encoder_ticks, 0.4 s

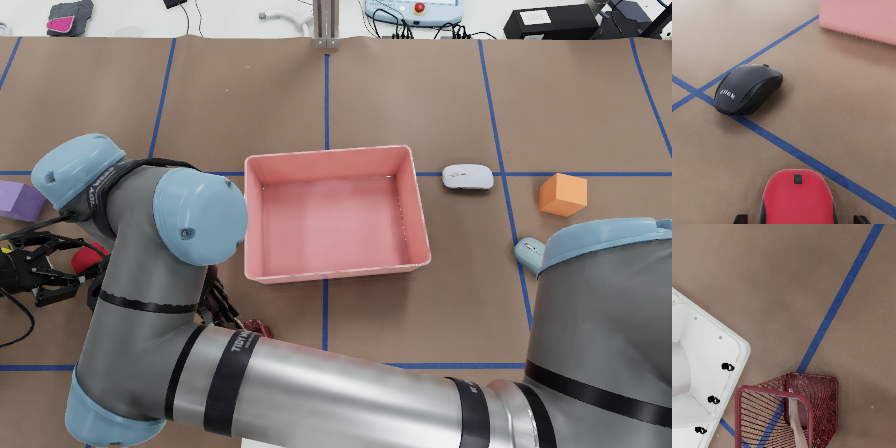R joints 19 -14 60 -117 121 -51, 271 137 127, -39 -25 -89, 78 42 -46, 33. L joints -32 -86 -76 -193 -95 -24, 403 455 26, 42 -56 -71, -80 -60 0, 74. Camera 228 -18 684, 34 -1 -94, -1 -100 1
2268,1892,2735,715,3420,1463,33,1689,1070,1184,-149,964,1770,74

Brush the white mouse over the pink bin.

2286,1926,2723,686,3426,1445,33,1666,1104,1117,-115,941,1771,73
